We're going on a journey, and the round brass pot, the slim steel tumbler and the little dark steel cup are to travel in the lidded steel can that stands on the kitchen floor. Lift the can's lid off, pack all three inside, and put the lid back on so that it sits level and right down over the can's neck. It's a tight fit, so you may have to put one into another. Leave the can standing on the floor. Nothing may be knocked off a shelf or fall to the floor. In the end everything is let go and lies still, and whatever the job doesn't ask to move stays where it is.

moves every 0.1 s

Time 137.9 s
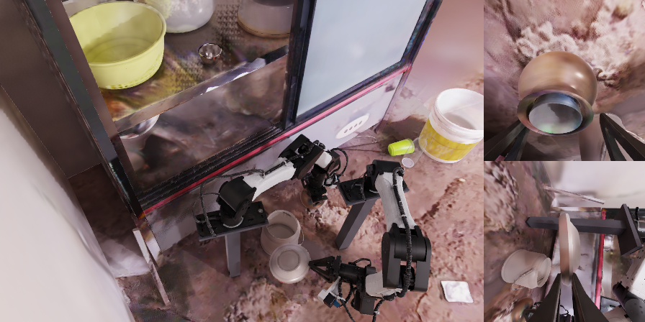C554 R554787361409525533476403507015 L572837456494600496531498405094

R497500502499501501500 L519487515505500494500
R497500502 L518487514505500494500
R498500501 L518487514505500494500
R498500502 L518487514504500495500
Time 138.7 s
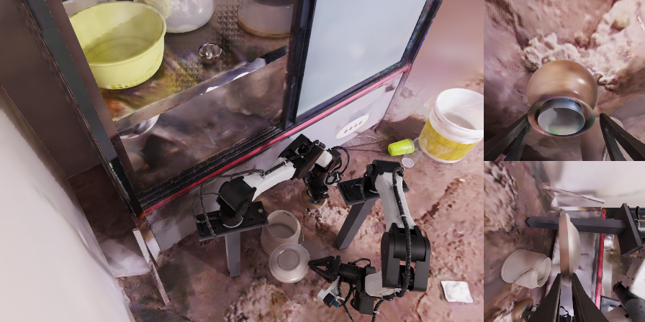C554 R553787361409525533476403507015 L574836457496600498531499405094

R499500502 L511490507502500497500
R499500502 L512489508502500497500
L511490508502500497500
L512489508502500497500
L512489508502500497500
L512489508502500497500
L512489508502500497500
L512489508502500497500
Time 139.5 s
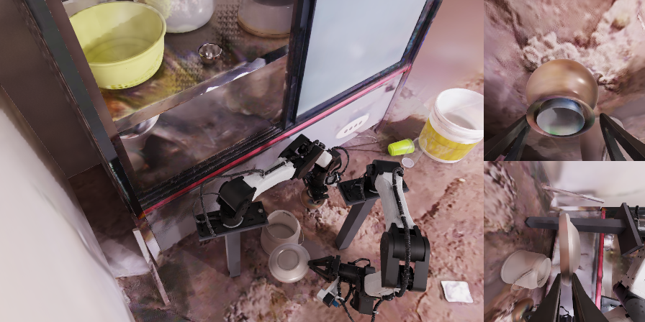C554 R553786361409524533477403508015 L574836457496600498531499405094

L511490508502500497500
L510490507502500497500
L508492505
L508492505
L508492506
L507492506
L507492506
L507492506
L507492506
L507492506
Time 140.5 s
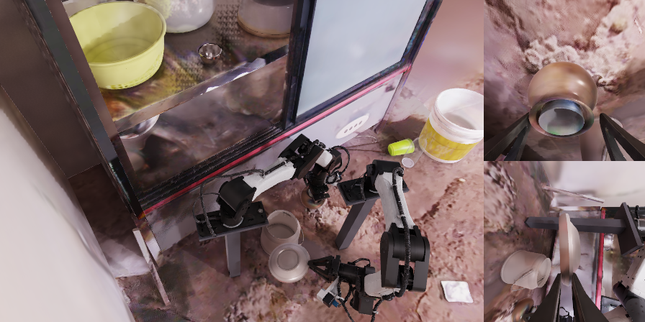C554 R553786361409524533477403508015 L575836458497600498531499405094

L507492505
L507492505
L507493505
L505496504
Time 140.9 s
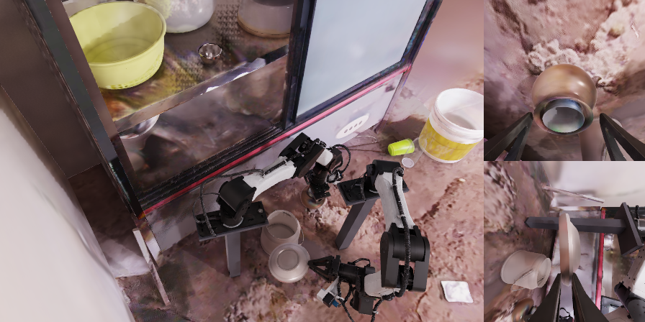C554 R553786361409524533477403508015 L576834459498600499531499405094

L504497502
L504497502
L504497502
L504497502
L504497502
L504497502
L503497502
L503498502
L503498502
L502498501
L502498502
L497503493498500503500
L493509483495501505500
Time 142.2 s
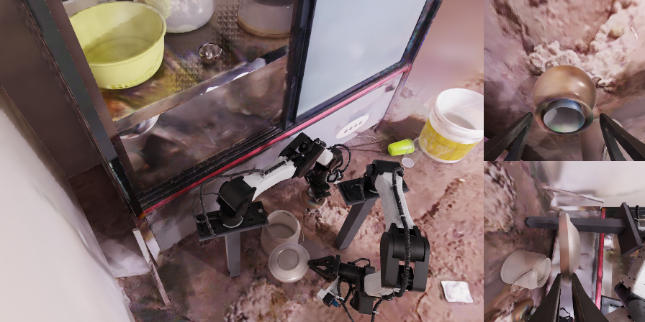C554 R553787361409524533477403508015 L577834459499600499531500405094

L492509484495500505500
L488513483495500505500
L487514486496500504500
L492510494498500502500
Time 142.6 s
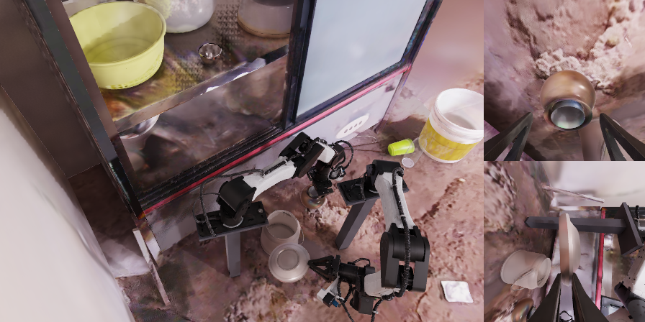C554 R553787361409524533477403508015 L579831461500600500531500405094

L492510494499500502460
L492510493499500502460
L493511492498500502460
L493510493499500502460
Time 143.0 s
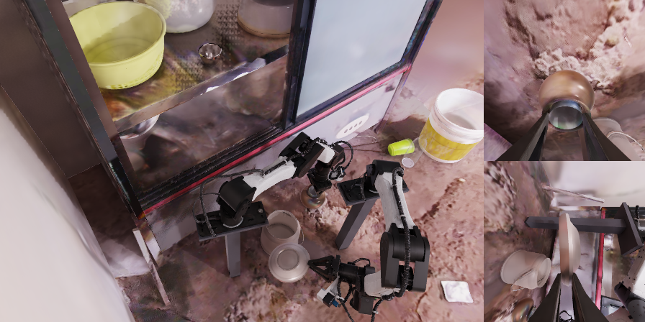C554 R553787361409524533477403508015 L579832461500600500531500405048

L493509494499500503460
L493509494499500503460
L492509495499500503460
L497502494499500502490
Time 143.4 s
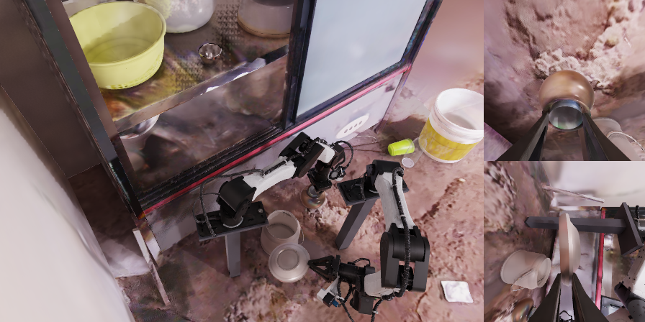C554 R553787361409524533477403508015 L579831461500600500531500405048

L503496494
L506487496501500500490
L508478500
L508468501
L510462505503499498490
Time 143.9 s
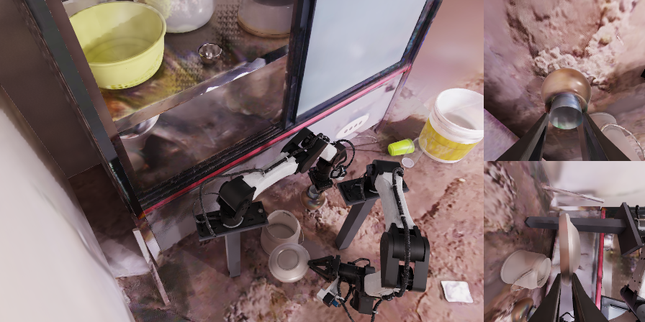C554 R553787361409524533477403508015 L579826459499600499530499405048

L507456504503499498490
L507454503503499498490
L505457501503500498490
L501462497
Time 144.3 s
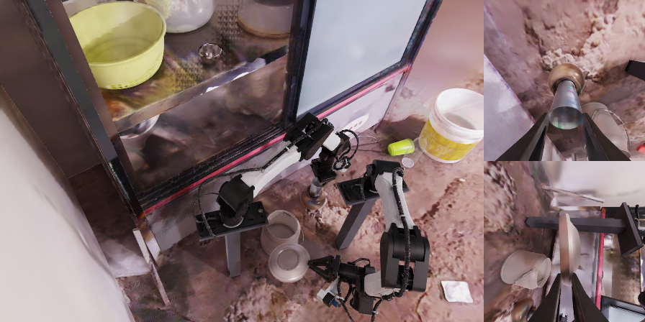C554 R553787361409524533477403508015 L579812460500600500530500405048

L498463493
L496462492501501500490
L495457490
L495452490502502499490
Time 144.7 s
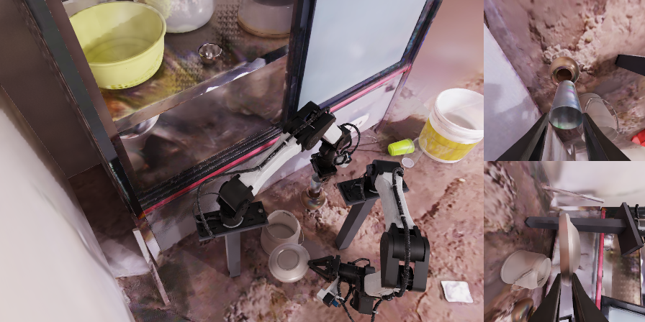C554 R553787361409524533477403508015 L576799456500600499530499405048

L492453486
L491457485
L488466482
L485473479501502500490
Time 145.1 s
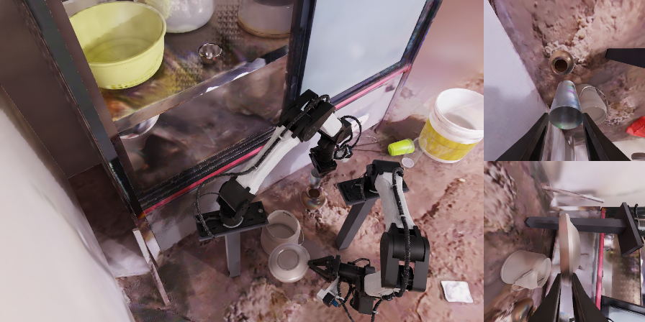C554 R553787361409524533477403508015 L573786452501600500529500404048

L482480477
L482484476
L483488477
L485490479
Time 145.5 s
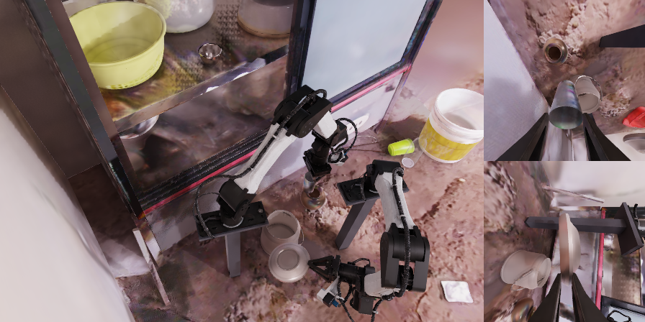C554 R553787361409524533477403508015 L564779443499600499528499404048

L484492478
L482493476
L479495474
L479496473
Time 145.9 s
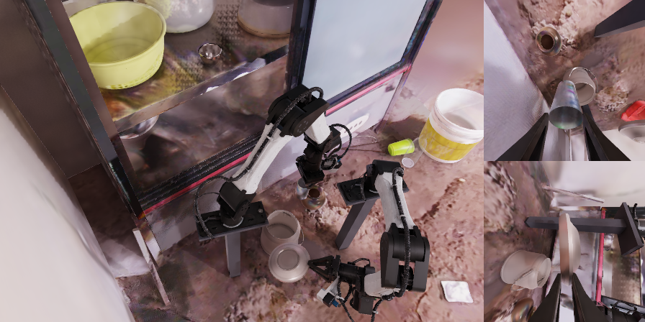C554 R553787361409524533477403508015 L556776433499600499527499404048

L479497473502499499490
L478498472
L484500479
L490501486
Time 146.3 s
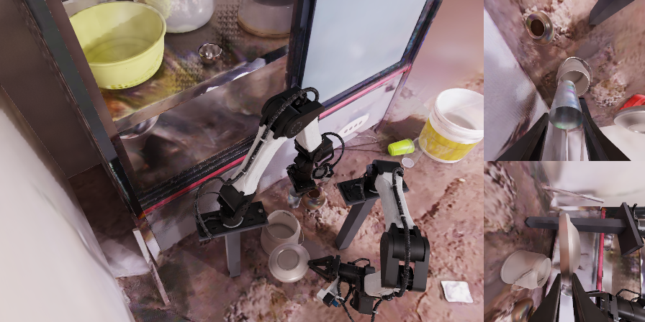C554 R553787361409524533477403508015 L548775424499600499526499404048

L491502487
L487503483
L479505475501499500490
L477507473
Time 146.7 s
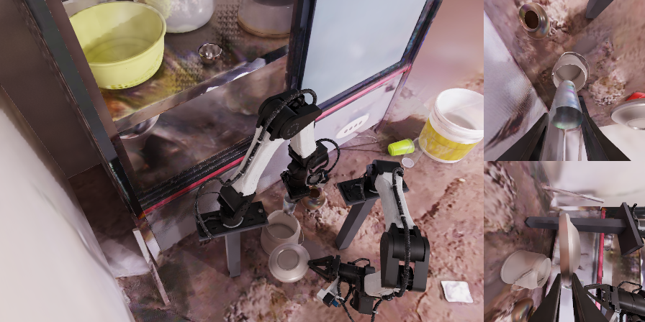C554 R553787361409524533477403508015 L542776417499600499526499403048

L482507479
L489512486501498500490
L495516493501498500490
L495519495500498501490
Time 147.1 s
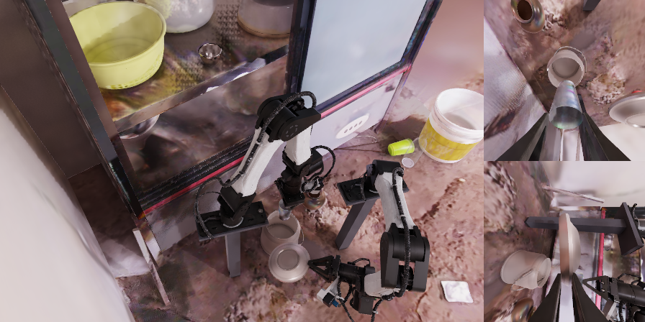C554 R553787361409524533477403508015 L539777413501600500527500404048

L490522492499499503490
L485523488497499505490
L485518488497499505490
L490516493498499504490
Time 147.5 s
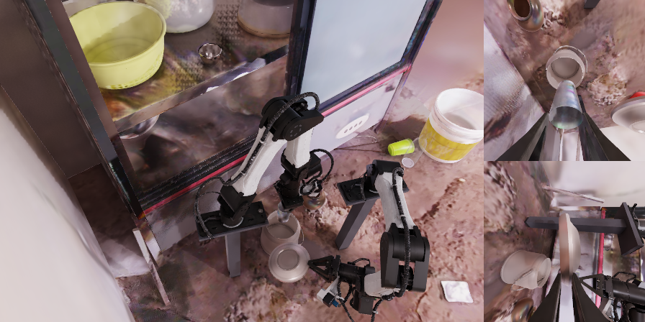C554 R553787361409524533477403508015 L538781413500600500527500404048

L493515496499499503490
L493516498499499503490
L494516499499499502490
L495516501
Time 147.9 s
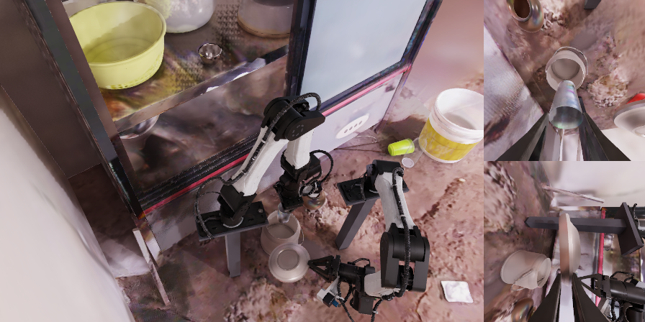C554 R553787361409524533477403508015 L539783413501600501527500404048

L495514499
L495512499
L495510499
L495510499
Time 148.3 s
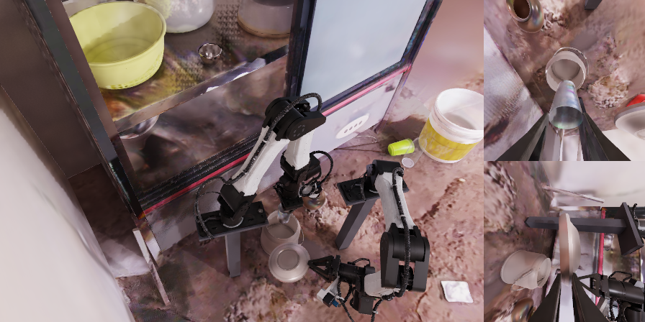C554 R553787361409524533477403508015 L539783413502600501527500404048

L494510499
L494510499499499503490
L494510498499499503490
L494510498499499503490
L494510498499499503490
L493510498499499503490
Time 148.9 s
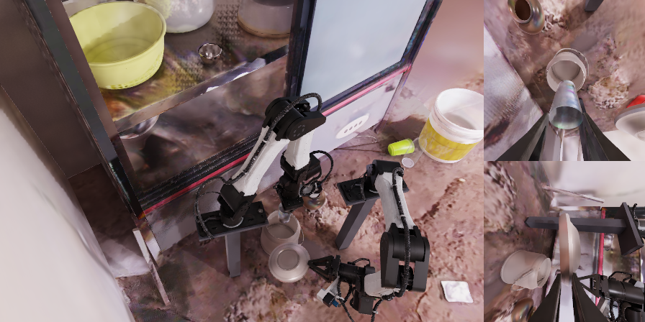C554 R553787361409524533477403508015 L539783413502600501527501404048

L493510497499500504490
L492510497498500504490
L492510497498499504490
L492510497498499504490
L490514501496500508490
L487519504494500513490
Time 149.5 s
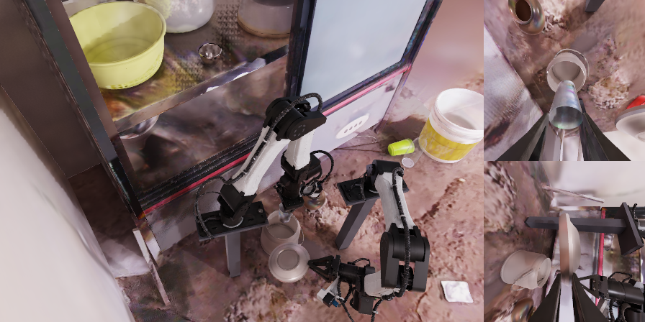C554 R553787361409524533477403508015 L540784414502600501527500404048

L494518515494500513490
L499515522495500512490
L503512525496501511490
L505513526497501511490
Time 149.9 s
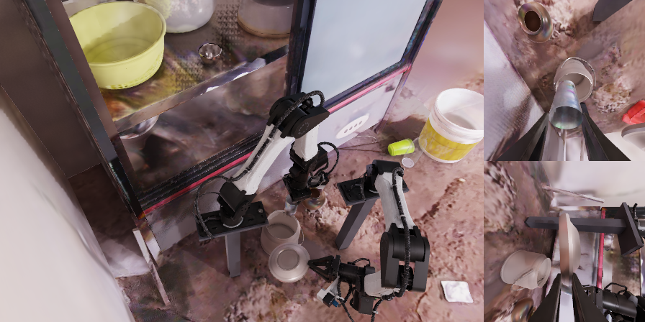C554 R553787361409524533477403508015 L548786424500600500528500404048

L503514523496502512490
L501515521496501512490
L499515521496501512490
L499516521497501512490
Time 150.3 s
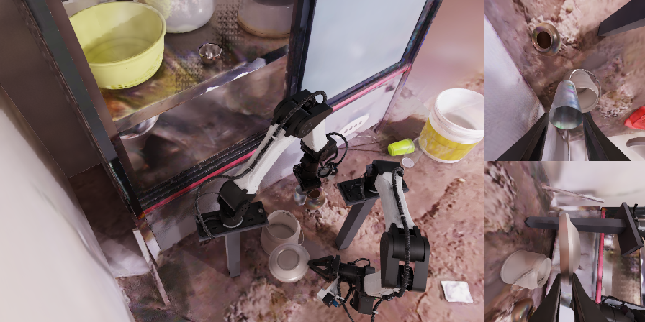C554 R553787361409524533477403508015 L557786435500600500528500404048

L499517520497501512490
L499518520497501512490
L498520519497501512490
L497521518497501511490
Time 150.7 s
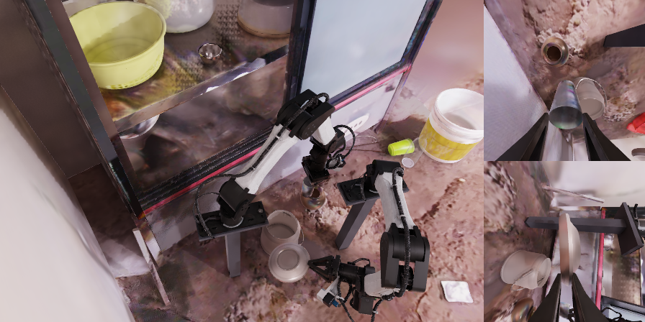C554 R553787361409524533477403508015 L566787444499600501528501404048

L496523517496501511490
L495525515496501511490
L497528517498500510490
L499531518499500508490
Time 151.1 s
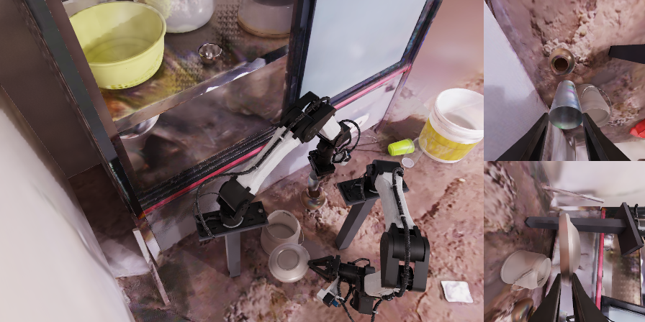C554 R553787361409524533477403508015 L573790452499600502528502404048

L493523510499500507490
L486514502499500507490
L477510492498501509490
L475510489497501510490
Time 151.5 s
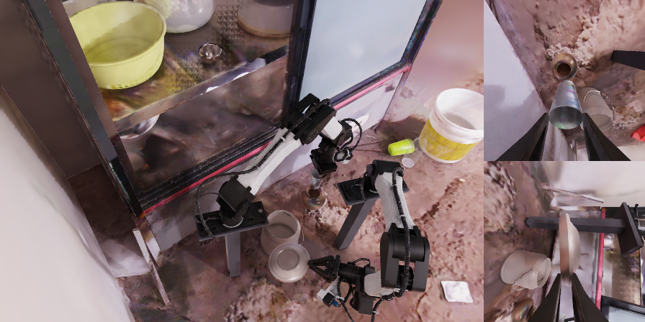C554 R553787361409524533477403508015 L574791454499600502528502404048

L478518494496501511490
L485524502496501510490
L493529510497501509490
L493536512498500509490
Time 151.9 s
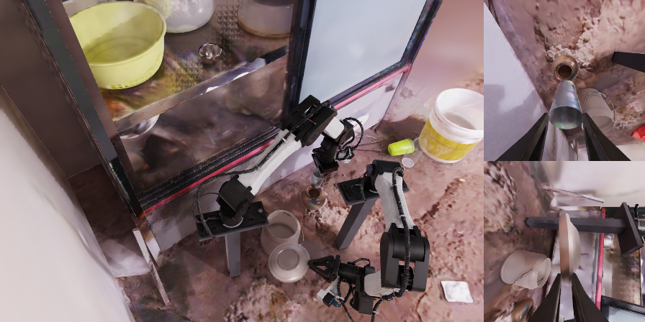C554 R553787361409524533477403508015 L577793457499600502528502404048

L490541509497500509490
L489541508498500509490
L486534504498500508490
L482534499498500508490
